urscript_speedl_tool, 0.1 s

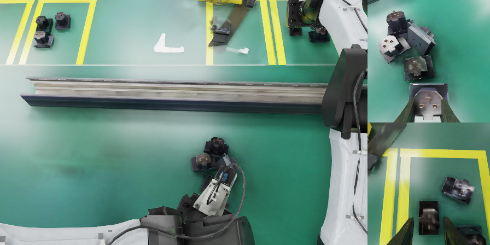R 279 645 635, 4 79 61, 100 -3 -3, 40. L 21 637 124, 28 81 51, 87 1 -50, 32. Camera 699, -5 89 44, 100 6 0

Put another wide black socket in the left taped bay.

speedl(in_tool([0.054, 0.001, -0.056, -0.03, 0.13, -0.04]), a=5) # right
rq_move(145) # right
speedl(in_tool([0.063, 0.010, -0.073, -0.04, 0.02, -0.03]), a=5) # left
rq_move(255) # left
